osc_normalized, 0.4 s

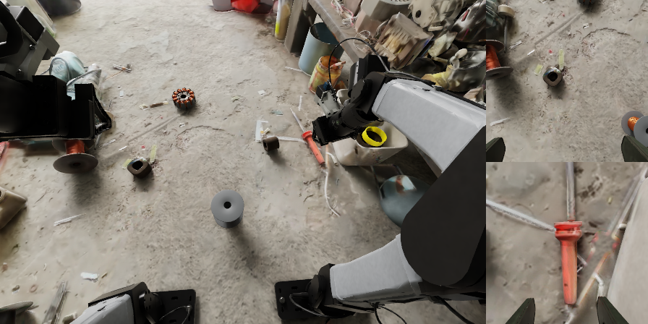R 384 -270 103, 36 0 -93, 22 -97 8, 51. L 272 232 310, 48 -1 -88, 0 -100 1, 92. Camera 58 -2 550, 49 -6 -87, -7 -100 3

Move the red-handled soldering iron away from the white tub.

[0.053, -0.001, -0.135, 0.000, -0.001, -0.001, -0.08, 0.000, 0.000, 0.000, 0.000, 0.000, 0.000, -1.00]
